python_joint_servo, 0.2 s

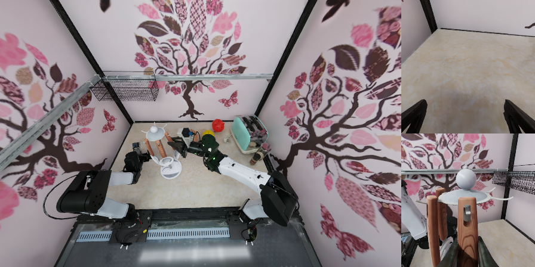R joints 43 85 56 37 -32 4, 274 71 344, 26 96 11, 97 -26 0, 23. L joints -1 91 21 48 -9 -3, 387 335 84, 91 17 -37, 18 -98 -2, 95. Camera -58 -59 799, 64 -2 -77, -2 -100 0
right.servo_j([0.754, 1.478, 0.980, 0.639, -0.555, 0.065])
right.gripper.move(0.023)
left.servo_j([-0.022, 1.589, 0.364, 0.844, -0.165, -0.060])
left.gripper.move(0.095)

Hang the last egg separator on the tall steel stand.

right.servo_j([0.756, 1.480, 0.969, 0.662, -0.554, 0.070])
right.gripper.move(0.000)
